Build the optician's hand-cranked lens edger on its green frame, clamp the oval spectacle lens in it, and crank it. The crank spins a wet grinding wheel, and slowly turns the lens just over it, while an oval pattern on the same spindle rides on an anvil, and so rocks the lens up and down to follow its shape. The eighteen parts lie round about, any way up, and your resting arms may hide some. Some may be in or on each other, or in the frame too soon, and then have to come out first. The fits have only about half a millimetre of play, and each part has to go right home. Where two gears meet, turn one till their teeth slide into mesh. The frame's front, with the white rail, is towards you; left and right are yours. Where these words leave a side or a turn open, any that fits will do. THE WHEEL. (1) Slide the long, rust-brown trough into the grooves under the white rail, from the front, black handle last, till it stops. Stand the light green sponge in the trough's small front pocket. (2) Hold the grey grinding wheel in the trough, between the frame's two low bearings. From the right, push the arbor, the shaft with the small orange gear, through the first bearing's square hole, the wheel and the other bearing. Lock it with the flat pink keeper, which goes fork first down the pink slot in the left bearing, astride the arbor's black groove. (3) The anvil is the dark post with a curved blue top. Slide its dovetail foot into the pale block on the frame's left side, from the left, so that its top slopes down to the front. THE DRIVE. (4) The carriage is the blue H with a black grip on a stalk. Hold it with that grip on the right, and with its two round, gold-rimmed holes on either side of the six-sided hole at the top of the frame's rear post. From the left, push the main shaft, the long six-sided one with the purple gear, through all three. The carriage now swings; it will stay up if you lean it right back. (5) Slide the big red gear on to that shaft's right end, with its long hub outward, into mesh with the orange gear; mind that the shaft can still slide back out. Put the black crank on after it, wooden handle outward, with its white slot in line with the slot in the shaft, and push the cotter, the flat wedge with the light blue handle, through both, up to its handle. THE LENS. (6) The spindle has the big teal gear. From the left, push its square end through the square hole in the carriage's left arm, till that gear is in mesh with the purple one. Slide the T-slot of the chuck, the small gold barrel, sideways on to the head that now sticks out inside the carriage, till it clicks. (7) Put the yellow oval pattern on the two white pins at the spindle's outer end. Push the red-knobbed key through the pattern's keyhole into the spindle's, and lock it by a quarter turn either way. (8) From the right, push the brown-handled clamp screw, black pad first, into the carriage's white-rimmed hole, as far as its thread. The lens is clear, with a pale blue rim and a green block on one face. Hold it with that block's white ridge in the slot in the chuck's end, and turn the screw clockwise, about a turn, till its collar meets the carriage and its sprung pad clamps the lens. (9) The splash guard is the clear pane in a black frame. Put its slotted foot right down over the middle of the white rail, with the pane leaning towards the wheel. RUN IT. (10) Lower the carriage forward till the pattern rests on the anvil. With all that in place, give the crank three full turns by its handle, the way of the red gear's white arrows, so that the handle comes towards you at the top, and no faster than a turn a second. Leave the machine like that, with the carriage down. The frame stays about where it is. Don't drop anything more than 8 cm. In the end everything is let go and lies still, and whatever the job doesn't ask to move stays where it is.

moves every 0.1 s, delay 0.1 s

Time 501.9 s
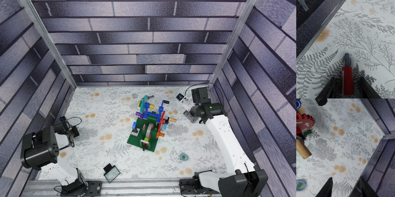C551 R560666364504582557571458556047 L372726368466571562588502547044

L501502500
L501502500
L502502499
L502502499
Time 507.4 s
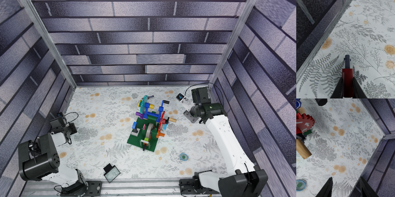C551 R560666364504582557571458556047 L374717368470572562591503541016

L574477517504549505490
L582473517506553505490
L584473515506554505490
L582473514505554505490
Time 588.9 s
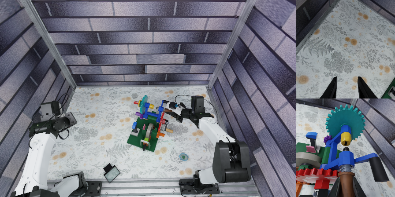C551 R530678373420541545534469589022 L398673356485580558585480549036

hold
hold
hold
hold
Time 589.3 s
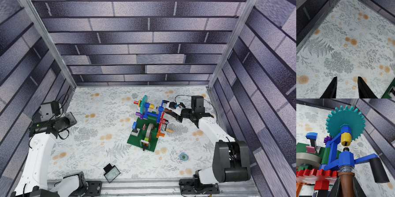C551 R529678373420540544534469589022 L398673356485580558585480549036

hold
R501500500
R501499499
R501499499500501499522
R501499499500501499522
R501499499500501499519
hold
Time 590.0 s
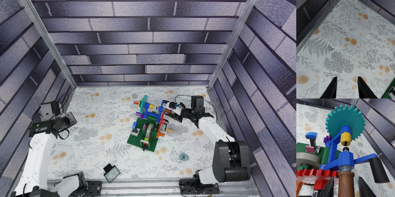C551 R530678373420541545534469589042 L398673356485580558585480549036

R501499498
R500498498
R500498498
R500498498
R500498498
R500498498
R511497489497500500500
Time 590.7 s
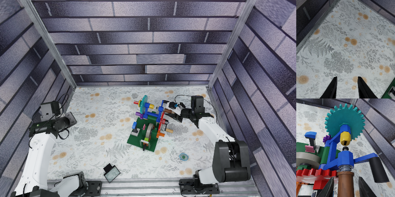C551 R530678373421541545534468588042 L398673356485580558585480549036

R521497480494500500500
R531503475487508497540
R536509475482516495540
R530522469472526492521
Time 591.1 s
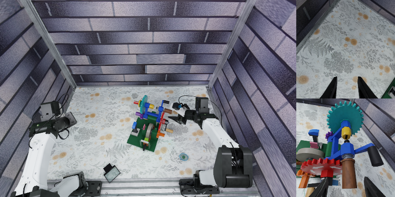C551 R537677368425546548540474588082 L398673356485580558585480549036

R527536465463534491500
R526545460458539490500
R525547458457541489500
R525545457458541489500
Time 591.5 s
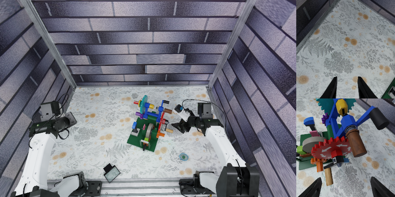C551 R543685358446569549565496576082 L398673356485580558585480549036

R526543457460541488500
R525541457461541488500
R524540456461540488500
R522538456461539488500
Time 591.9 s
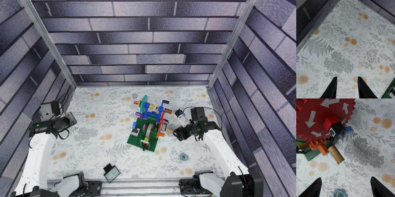C551 R547695347471589535588511547082 L398673356485580558585480549036

R521538456461539488500
R519535458463536488500
R517531461465534488500
R516527466469530489500
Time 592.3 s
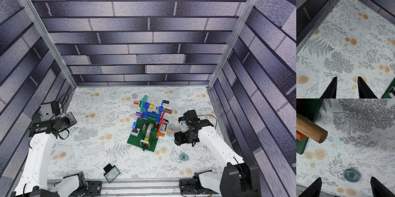C551 R552706336488599507599511510082 L398673356485580558585480549036

R514524469472527490500
R512519474477522492500
R511517476479519493500
R510514479483514494500
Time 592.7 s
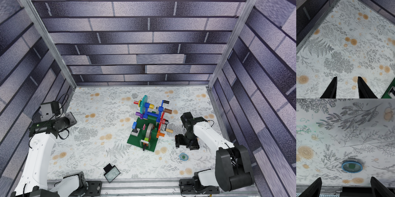C551 R554713330494599487599504486082 L398673356485580558585480549036

R509513481485510495500
R508508485489506496500
R507505487491504497500
R506503489493502498500
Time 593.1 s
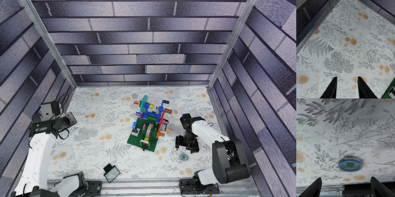C551 R555715328495598480598500478082 L398673356485580558585480549036

R506503489493501498500
R506503489493501498500
R506503489493501498500
R505502491494501498500
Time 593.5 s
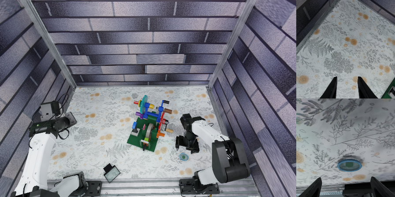C551 R556715327496597477597499477082 L398673356485580558585480549036

R503501494496500499500
R502500497
hold
hold
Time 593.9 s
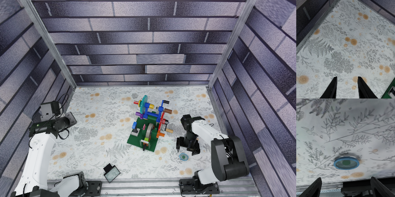C551 R557716325497596474597497476082 L398673356485580558585480549036

hold
hold
R498508503503497500500
R497516505505494500500
R496521503505493500500
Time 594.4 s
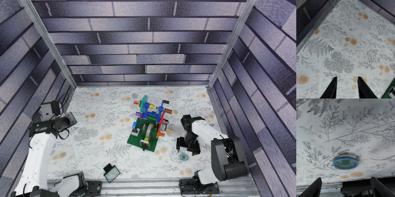C551 R557717324497596473597496477082 L398673356485580558585480549036

R496520505505494500500
R495514507505496501500
R496512508505497501500
R496511507505498501500
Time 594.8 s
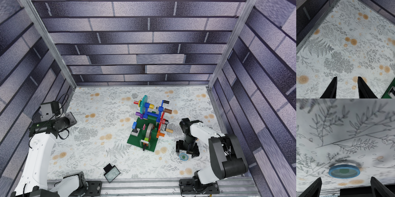C551 R557722323499597474598496480082 L398673356485580558585480549036

R496511504504498501500
R496509504503498501500
R496508503502498501500
R496507502
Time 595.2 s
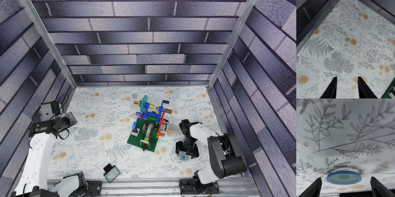C551 R557725322499597474598496480082 L398673356485580558585480549036

R497508500501498500500
R496506501
R496504503
R496502505503499501500
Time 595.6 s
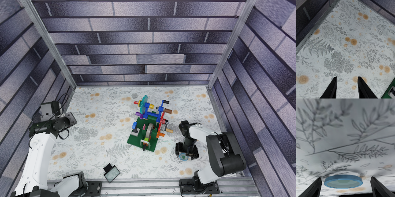C551 R557726321499596473598495481082 L398673356485580558585480549036

R497502505503499501500
R497502504
R497501504
R497501504
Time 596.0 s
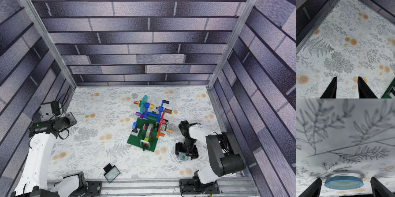C551 R557727321499596473598496482082 L398673356485580558585480549036

R498500503
R499500502
hold
R499500501501500500460
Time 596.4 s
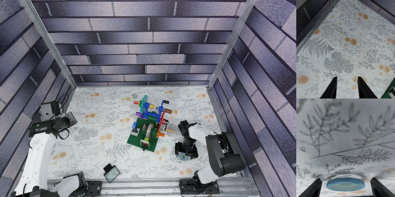C551 R556727322499597474598496482082 L398673356485580558585480549036

R499500501501500500460
R500500500500500500460
R500500500500501500460
R500500500500501500460
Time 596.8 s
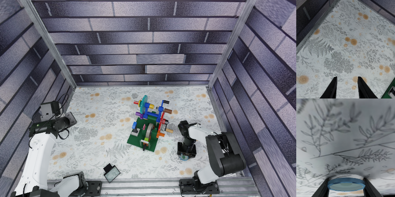C551 R556727322499597475598496482055 L398673356485580558585480549036

R500500500500501500460
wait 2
R501490496498500500490
R502481491496500499490
R502474493497500499490
R501470496
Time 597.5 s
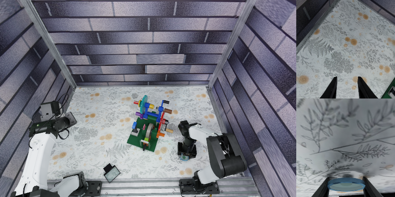C551 R557724321499597474598496482055 L398673356485580558585480549036

R500474502500500500490
R499479503500500500490
R500486501
R500489500
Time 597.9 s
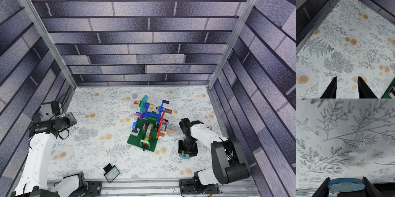C551 R556719322499597476598497482055 L398673356485580558585480549036

R500492500
R500493500
R500493501
R500493501
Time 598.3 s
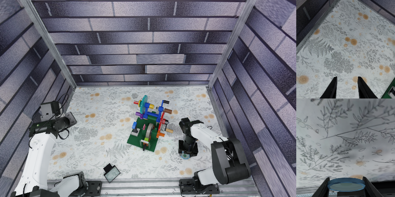C551 R556718322499597475598496482055 L398673356485580558585480549036

R500494501
R500496500
R500498499
hold
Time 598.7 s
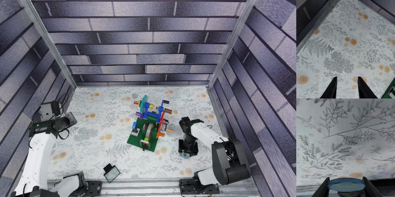C551 R556717322499597474598496482055 L398673356485580558585480549036

hold
hold
hold
R490487502500500506490 L511494501504500500495
R481474502500500511490 L523488503509501500495
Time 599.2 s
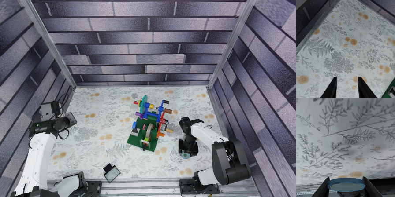C551 R556716322499597474598496482055 L398673356485580558585480549035

R470456510503499517490 L541480504515505501500
R462445514504499521490 L553476504520508501500
R459441518505498522490 L558474504521509501500
R458440519506497523490 L558473505522509501500
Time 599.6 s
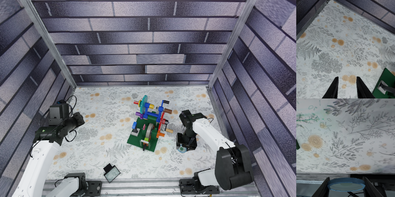C551 R547700330483597483597514483055 L417666356494569572591474533032

R458441518506497523490 L558472506522509501500
R458441519506497523490 L558471507523509501500
R456441523507497524490 L559469507523508499500
R455442526507497524490 L560467507524508497500
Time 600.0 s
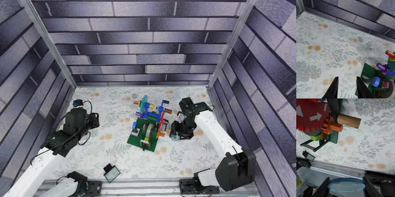C551 R535679338463593494592537488055 L440659356509554584595471509032

R451445532508497526490 L561467506523509497500
R446446536509497527490 L562469505523510498500
R440448544514496532490 L561471504522511499500
R435448553519495537490 L560473503521511500500
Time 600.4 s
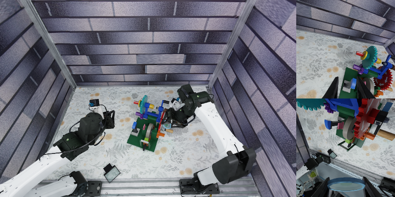C551 R521661347442582502582558496055 L463651356524537590594469487032

R435454555521495538490 L553475502519510500500
R436456555521495538490 L548478501517509500500
R441461549520494534490 L538481501515507500500
R447468543517494531490 L533483500512506500500
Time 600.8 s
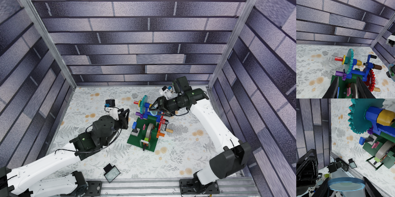C551 R504649360419558512559580509055 L480647357536525590592474471032

R456478536514495525490 L525488500509505500500
R462484530512496521490 L520491499507504500500
R471490523509496516490 L512490499506502499500
R477495517507496512490 L508490499504501499500
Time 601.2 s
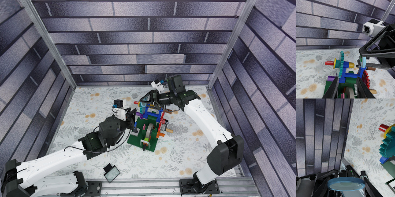C551 R494645367410541514543589517055 L486647357539521590591477466032

R485498513505496508490 L504491499503501499500
R490501509504497506490 L503493499
R492501507504497505490 L503492499503500499500
R493501506504497504490 L503492499503500499500
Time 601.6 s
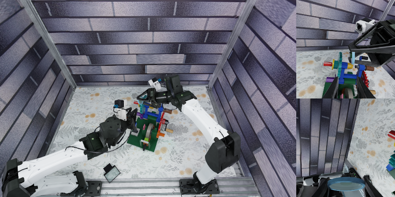C551 R492644369408537514539590518055 L487646357540520590591477465032

R494502506504497504490 L502493499
R494502505504498503490 L501495500
R495503505504498503490 L500496500
R496501505503499502490 L500498501
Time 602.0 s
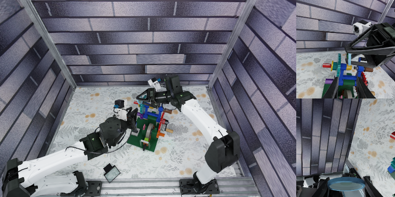C551 R491645369408536513538591519055 L487645356540518590591477464032

R497498503503499502490
R498497502
R499497500
hold
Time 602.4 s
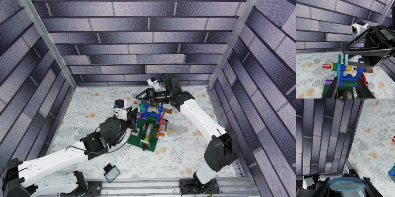C551 R490644370407533513536591522055 L487644357540518590591477464032

hold
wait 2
L503499507
L505499515
L507500519500499500500
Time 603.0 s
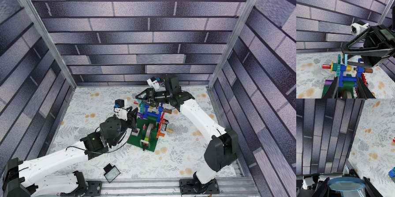C551 R490644370407533513535591522055 L488644358539517590591477465032

L507501519
L505501512
L505500510
L504499509
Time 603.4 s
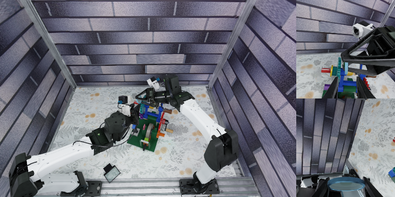C551 R490644370407533513535591522055 L490645363538518591591477466032

L504500510
L503501508
L503502508
L503502508500501500500
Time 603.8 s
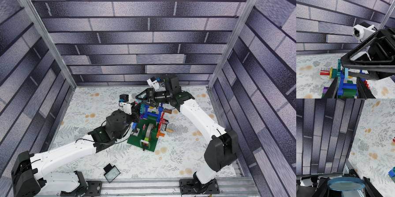C551 R490644370407534513536591522055 L491645365538518591591477466032

L502502509
L501501506
L501500504
L501499502
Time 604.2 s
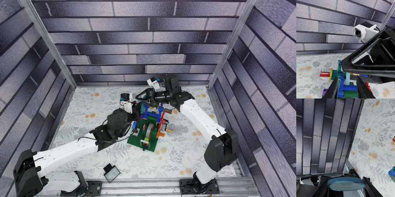C551 R490645370407534513536591521055 L491646367538518591592477467032

L501500502
L500501502
L500501502
L500502502
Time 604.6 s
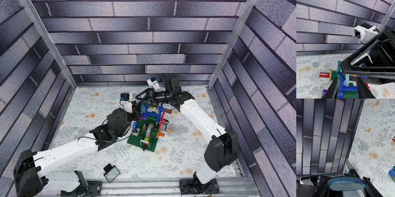C551 R490645370407534513536591521055 L491645367538518591591477466032

hold
hold
hold
L500501500499499501469
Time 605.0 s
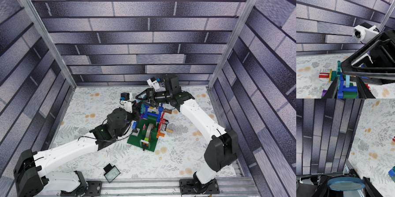C551 R490645370407534513536591521055 L492646367539518590591477466032

L500501500499499501469
L499501500500499501487
hold
hold
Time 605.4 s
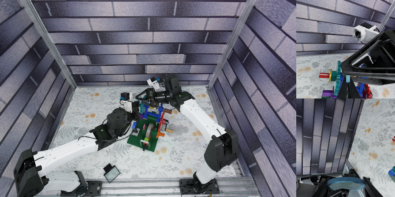C551 R490645370407534513536591521055 L492646367538518591591477466004

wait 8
R499499499
R499500499500500500514
R500499499500500500512
R500500499500500500511
hold
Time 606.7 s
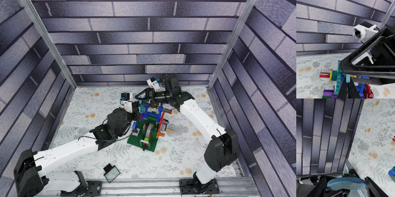C551 R490645370407534513536591521066 L491646367538519591592479466004

hold
L500498500
R510497496500499500500 L500498500
R518496494499498500500 L500498500
R520496493499497500500
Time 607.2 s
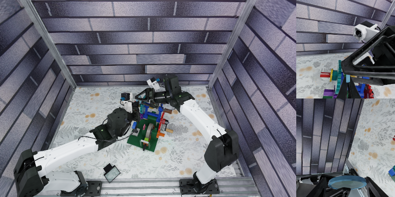C551 R491644369407534512536591521066 L491646367538519591592479466004

R522496494 L501498500
R518496495
R515495495 L500498500
R513493496 L500498501
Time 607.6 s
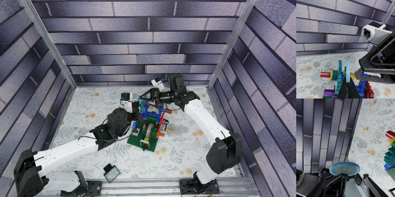C551 R497644368407535512537591519066 L491646367538519591592479466004

R510492496 L500498501
R509489498502499501500 L501498500
R509487499503499502500
R510485501504500502500
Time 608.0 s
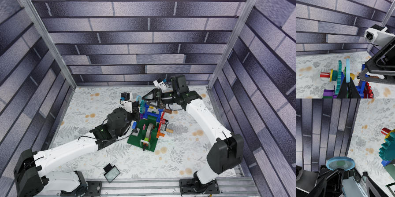C551 R499645368407536511538591518066 L491646368538518591592478466004

R510485502504500502500
R507487501504499502500
R504488500503498502500
R502489500503498502500
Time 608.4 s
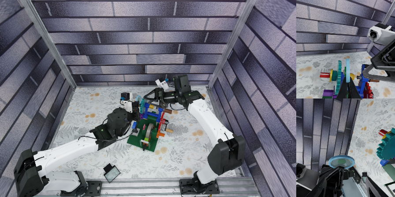C551 R501643368408536513538591519066 L491646368538518591592478466004

R502489500503498502500
R502490501503498502500
R502490500503498502500
R502491501502499502500
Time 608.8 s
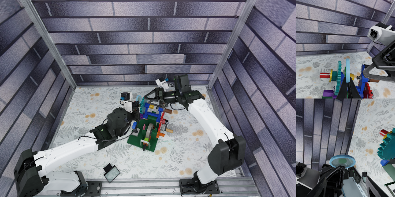C551 R501642368407535513537591521066 L491646368538518591591478466004

R501496500
hold
hold
hold
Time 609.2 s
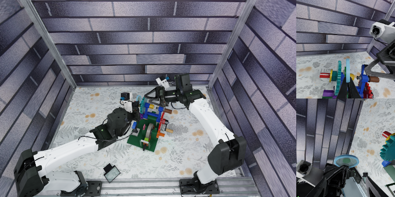C551 R501641368407534512536591522066 L491646368538518591591478466004

hold
R516510500498508493500
R532518500495516487500
R554525497494525481500 L508510501499498503497
R568532493492531477500 L515521502499497507497
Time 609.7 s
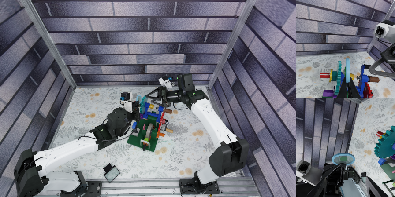C551 R509641368411540522543589517066 L492646368537518591592478467004

R575537490491534476500 L528538503498496512497
R576538490490534475500 L535551502497496516497
R573537491490533476500 L536549502497497516497
R571536492491531477500 L532543502498497514497
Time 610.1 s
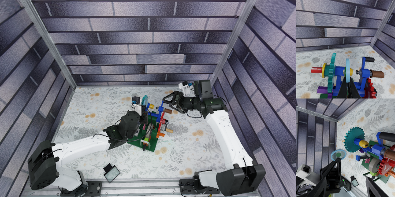C551 R532645365432556547562578496066 L503662369533528590594489469004

R564534493491528480500 L525531502499498511497
R558532493492525482500 L521524502500498509497
R548527494493521485500 L513517506500499506497
R541525494493518487500 L507514509500499504497
